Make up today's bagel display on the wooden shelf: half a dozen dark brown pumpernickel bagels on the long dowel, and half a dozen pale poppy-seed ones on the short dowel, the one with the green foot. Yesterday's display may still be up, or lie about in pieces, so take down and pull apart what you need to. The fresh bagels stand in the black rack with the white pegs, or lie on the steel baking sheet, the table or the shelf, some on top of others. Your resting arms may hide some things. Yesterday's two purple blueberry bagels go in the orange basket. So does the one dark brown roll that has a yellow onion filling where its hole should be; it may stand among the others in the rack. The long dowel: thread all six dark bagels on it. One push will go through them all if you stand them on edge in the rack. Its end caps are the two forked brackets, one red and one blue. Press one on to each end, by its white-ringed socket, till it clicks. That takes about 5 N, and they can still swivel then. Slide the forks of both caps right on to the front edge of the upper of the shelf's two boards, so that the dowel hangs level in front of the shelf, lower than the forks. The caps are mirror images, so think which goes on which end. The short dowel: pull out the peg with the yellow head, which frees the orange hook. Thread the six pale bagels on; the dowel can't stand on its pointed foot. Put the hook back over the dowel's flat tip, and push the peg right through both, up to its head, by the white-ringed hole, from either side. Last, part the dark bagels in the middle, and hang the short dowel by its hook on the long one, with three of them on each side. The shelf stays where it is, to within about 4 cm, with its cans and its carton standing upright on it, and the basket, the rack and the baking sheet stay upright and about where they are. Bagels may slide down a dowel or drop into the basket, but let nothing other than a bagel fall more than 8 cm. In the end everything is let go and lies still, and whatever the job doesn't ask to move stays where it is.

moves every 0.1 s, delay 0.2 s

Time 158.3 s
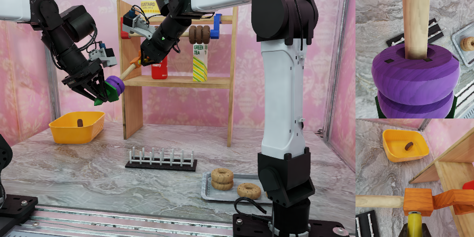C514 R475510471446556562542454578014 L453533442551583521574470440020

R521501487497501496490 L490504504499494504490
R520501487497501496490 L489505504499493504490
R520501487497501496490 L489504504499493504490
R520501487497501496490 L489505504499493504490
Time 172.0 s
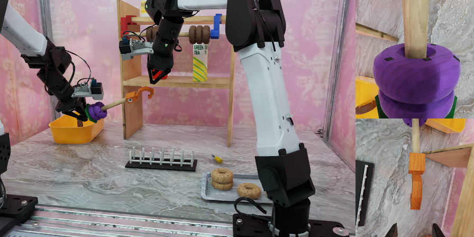C514 R481523473467581548494448585036 L425557490541581542504544410020

R492521516490503507512
R493529517490503505500
R493529512492502503500
R492524510495501503500
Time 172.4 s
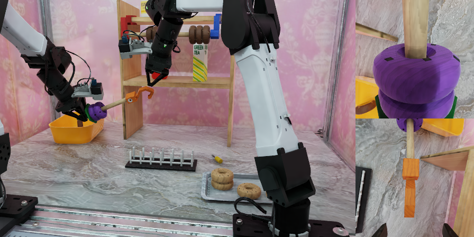C514 R478526477464582544497452587058 L425557490541581542504544410020

R493518509497501503500
R493517508498502503500
R495516506497502502500
R497515504497501502500
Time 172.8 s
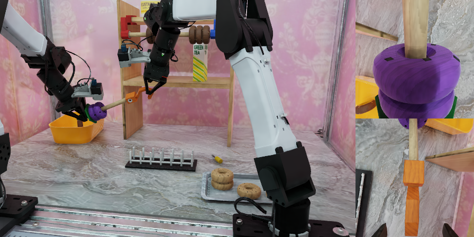C514 R477530479464583543497453588058 L425557490540581542504544410020

R499515503496501501500
R499513502497501501500
R498513501496501501500
R499513501496501501500
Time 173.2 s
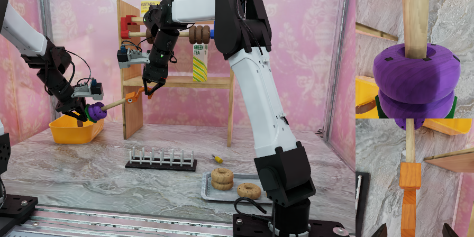C514 R476531480464583543498453588058 L425557490540581542504544410020

R499512500497501501500
R500508500
R501504500
hold
